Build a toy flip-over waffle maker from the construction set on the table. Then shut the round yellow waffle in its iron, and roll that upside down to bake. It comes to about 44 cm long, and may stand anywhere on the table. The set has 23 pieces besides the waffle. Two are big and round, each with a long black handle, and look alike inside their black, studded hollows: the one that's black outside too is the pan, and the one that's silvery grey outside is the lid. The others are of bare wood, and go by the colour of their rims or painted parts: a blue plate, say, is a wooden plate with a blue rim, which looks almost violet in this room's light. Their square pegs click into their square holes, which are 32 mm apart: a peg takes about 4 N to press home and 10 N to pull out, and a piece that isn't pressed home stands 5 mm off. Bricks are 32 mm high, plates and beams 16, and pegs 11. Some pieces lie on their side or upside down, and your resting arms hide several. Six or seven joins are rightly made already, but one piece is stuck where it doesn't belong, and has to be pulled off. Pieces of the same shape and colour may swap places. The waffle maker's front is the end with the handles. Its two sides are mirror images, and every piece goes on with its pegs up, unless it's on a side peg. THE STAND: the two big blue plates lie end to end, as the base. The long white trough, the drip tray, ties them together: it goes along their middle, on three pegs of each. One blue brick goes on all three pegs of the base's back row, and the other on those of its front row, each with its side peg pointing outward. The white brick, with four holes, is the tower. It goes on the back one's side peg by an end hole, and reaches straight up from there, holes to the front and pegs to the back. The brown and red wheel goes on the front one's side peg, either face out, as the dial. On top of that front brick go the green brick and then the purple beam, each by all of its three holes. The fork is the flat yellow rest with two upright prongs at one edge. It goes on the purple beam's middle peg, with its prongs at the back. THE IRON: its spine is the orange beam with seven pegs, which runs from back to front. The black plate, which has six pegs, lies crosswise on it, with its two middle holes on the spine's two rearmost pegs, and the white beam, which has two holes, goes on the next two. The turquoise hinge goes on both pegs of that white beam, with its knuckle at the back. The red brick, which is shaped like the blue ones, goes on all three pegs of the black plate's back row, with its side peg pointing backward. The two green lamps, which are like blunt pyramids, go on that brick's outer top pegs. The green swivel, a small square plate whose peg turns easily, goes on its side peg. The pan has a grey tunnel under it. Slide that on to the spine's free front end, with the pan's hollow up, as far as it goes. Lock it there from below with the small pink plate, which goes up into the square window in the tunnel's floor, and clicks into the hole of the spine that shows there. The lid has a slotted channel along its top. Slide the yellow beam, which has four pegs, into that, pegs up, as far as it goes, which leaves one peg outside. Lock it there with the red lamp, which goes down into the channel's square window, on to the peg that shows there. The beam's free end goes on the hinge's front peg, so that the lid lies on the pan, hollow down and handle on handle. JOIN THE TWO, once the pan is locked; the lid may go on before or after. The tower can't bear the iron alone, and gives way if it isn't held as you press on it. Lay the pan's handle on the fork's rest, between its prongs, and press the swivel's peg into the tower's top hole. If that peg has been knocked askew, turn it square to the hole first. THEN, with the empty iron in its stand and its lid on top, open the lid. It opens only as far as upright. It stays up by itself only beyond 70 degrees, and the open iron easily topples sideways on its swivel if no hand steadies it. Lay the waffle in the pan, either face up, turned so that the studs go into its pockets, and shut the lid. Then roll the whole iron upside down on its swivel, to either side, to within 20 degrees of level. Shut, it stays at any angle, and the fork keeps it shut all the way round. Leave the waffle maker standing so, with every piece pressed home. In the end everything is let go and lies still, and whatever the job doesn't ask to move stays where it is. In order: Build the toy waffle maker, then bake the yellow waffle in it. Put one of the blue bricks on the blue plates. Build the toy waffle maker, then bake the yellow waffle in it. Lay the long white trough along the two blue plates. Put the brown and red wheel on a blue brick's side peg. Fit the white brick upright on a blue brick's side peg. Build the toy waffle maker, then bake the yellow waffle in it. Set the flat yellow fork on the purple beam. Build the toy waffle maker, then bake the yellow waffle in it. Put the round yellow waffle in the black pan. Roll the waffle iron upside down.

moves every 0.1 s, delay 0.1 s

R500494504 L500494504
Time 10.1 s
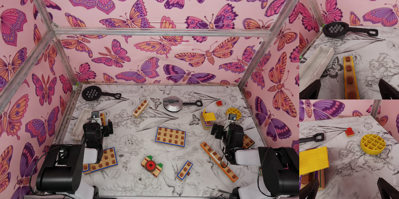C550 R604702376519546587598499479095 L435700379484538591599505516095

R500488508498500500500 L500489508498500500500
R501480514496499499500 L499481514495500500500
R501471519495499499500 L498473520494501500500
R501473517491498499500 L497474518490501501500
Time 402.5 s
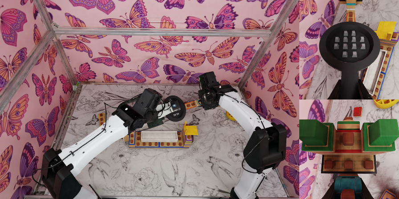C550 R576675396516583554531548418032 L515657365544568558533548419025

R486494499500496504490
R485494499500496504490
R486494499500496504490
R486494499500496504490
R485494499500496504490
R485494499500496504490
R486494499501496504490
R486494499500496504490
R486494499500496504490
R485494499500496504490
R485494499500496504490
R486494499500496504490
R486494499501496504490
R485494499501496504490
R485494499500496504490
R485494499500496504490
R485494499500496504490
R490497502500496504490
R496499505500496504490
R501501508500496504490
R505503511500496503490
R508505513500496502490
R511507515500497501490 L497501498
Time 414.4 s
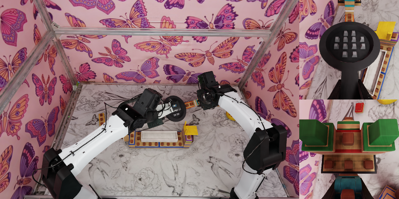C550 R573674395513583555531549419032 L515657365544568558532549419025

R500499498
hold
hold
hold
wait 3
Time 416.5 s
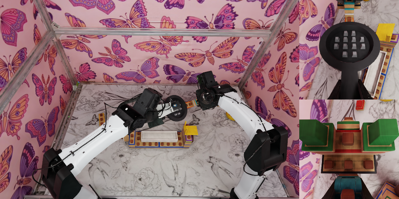C550 R571672394511583555532550419032 L516657365546567558531549419025

R466500491498492509490 L531490506503505491490
R468500492498492509490 L529489505503505491490
R469500493498492509490 L527489504503505490490
R469501493497491509490 L526489504503505490490
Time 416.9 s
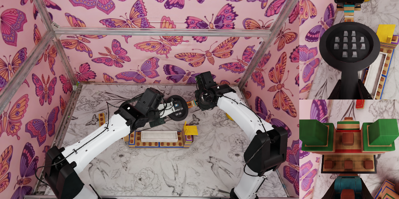C550 R570672393511583555532550419032 L517657366546567558531549419025

R469501494497491509490 L526489503503505491490
R470501494497491509490 L526489504503505491490
R469501494497491509490 L526489504503505491490
R470501494498491509490 L526489504503505490490
R470501494498491509490 L525489504503505490490
R470501495498491509490 L525489504503505490490
R470501495498491509490 L525489503503505490490
R466501492497490510490 L527489504503505490490
R462501490496488511490 L529490504503506490490
R460500489496488511490 L531491505503506490490
R460500489496488511490 L532491506503506490490
R459499488496488511490 L533491506503506490490
R458499488496488511490 L533491506504506490490
R458498488497488511490 L533490506504506490490
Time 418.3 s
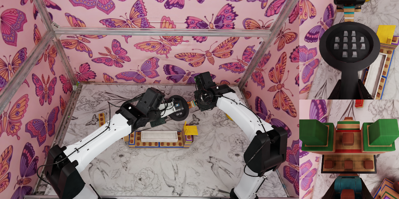C550 R569672392511583555532549419031 L518658366546568558531549418025

R457498488497488511490 L533490506504506490490
R458497489497488511490 L533490506504506490490
R459497489497488511490 L534489506504506490490
R460497490497488511490 L532488506504506490490
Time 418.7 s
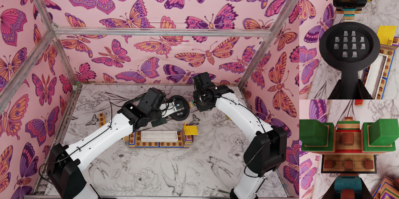C550 R567672391511583555531549419031 L519659367546568558531549418025

R462497491497488511490 L531488505504506490490
R463498492497488511490 L529487504504506490490
R464498492497488511490 L529487503504506490490
R464498492497488511490 L529487504504506490490
R464498492497488511490 L529487504504506490490
R464498492497488511490 L529487504504506490490
R464498492497488511490 L529487504504506490490
R462498491497488511490 L530488504504506490490
R460497490497488512490 L531489504504507491490
R459497489497488512490 L532489504504507491490
R458496489497488512490 L533489505504507490490
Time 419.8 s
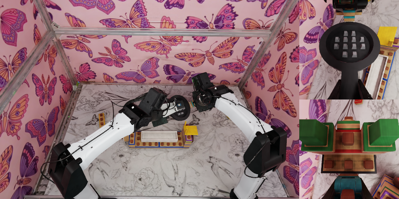C550 R566672391511583554531549419032 L520659367546568558531549418025

R458496489497488512490 L533489504504506490490
R458496490497488511490 L533489504504506490490
R458496490497488511490 L533489505504506490490
R459496490497488511490 L533489505503507490490
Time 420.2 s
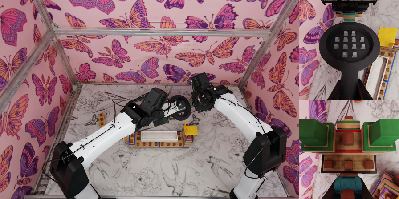C550 R564671390510583554531549419032 L521659368546567558531549418025

R461497490497488511490 L533489505503507490490
R462498490497488511490 L533489504503507491490
R462498491497488511490 L533489504503507490490
R462498491497488511490 L533490504504507490490
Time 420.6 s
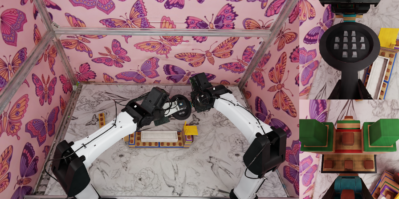C550 R564671389510583555531550419032 L522659369545568558531549418025

R461498491497488511490 L533490504504507490490
R461498491497488511490 L533490504504507490490
R461498491497488510490 L533490503504507490490
R461498491497488510490 L533490504504507490490
R461498491497488510490 L533490504504507490490
R461498491497487510490 L533490504504507490490
R467499492497489509490 L528492503503506491490
R473499494498491507490 L523493502503505493490
R478499495498493506490 L518495502502504494490
R484499496499495504490 L514496502501503496490
R489500498499497503490 L509498501501502497490
R494500499500498501490 L504499501500501499490
R493500499 L504499501500501499516
R493500498 L505499500500501499516
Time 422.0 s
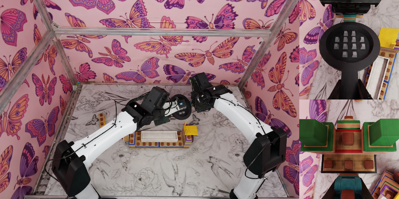C550 R564671389510583555530550419031 L522659369546568558531549418026

R493501499499498502490 L504500500500501499514
R495501499 L502504500
R496501500 L500506498
R496501500 L500507498
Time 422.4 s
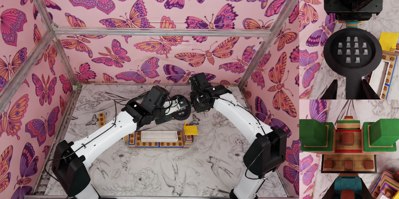C550 R563670389509583555531550419031 L523657369548565559531550419040

R496501500 L495502493
R496501500 L491496488
R496501501 L487490483
R496501501 L484487479498500502500
R496501501 L484481480498500503500
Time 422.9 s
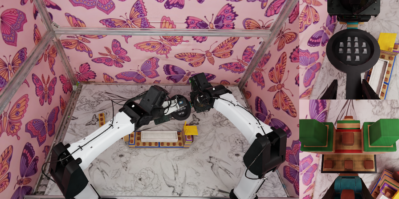C550 R563670389509583554531550419031 L522654367549564559532550419040

R496501501 L485478482497500504500
R496501501 L486470487495498504500
R497501501 L485466491493497505500
R498500501 L463475497486486503500
